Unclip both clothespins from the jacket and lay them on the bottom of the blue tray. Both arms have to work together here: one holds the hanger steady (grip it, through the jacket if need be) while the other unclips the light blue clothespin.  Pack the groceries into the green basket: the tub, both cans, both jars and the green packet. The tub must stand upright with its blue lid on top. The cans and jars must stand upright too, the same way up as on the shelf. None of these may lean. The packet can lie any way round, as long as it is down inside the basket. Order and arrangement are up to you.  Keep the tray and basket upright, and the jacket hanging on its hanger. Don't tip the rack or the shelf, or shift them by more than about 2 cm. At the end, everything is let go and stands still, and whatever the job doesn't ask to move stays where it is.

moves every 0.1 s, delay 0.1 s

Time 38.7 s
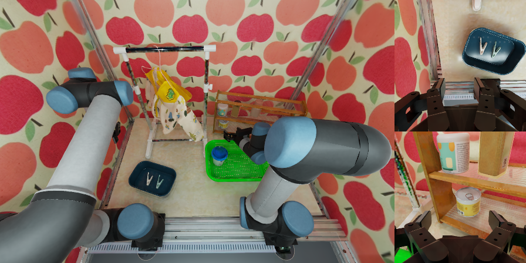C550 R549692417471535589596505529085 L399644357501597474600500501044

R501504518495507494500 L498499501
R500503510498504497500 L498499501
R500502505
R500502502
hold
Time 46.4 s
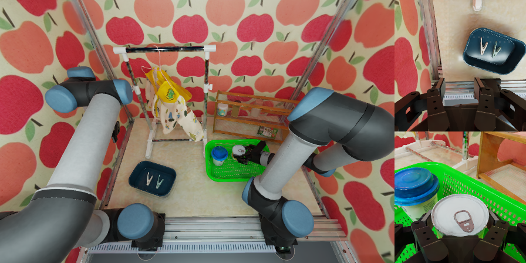C550 R556703381436549560569501573073 L399644358500597474600500501044

R499525499
R499516499
R499509499
R499504499
hold
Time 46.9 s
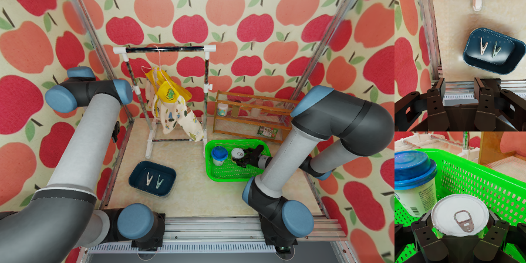C550 R556710381436549560569501573073 L399644358500597474600500501044

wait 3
R500501500
R500502500
R500503500
R500503500
R500504500
R500503500
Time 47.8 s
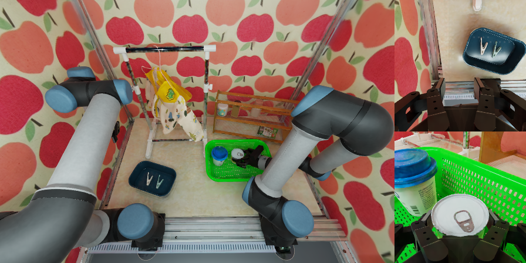C550 R556711381436549560569501573073 L399644358500597474600500501044

R500503500
R500503500
R500504500
R500504500
R500503500
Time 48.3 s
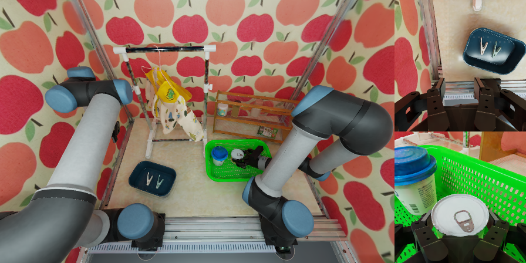C550 R556712381436549560569501573073 L399644358500597474600500501044

R500503500
R500500500
hold
R500499500
hold
R500499500500500500514
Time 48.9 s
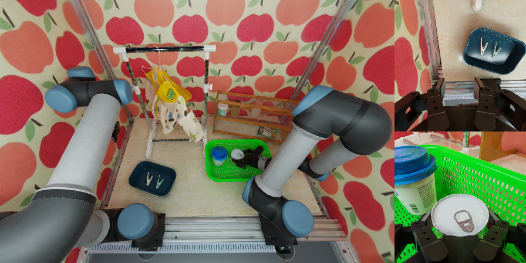C550 R556712381436548560569501573073 L399644358500597474600500501044

R500499500500500500511
R500499500500500500511
R500499500500500500511
R500500500500500500510
hold
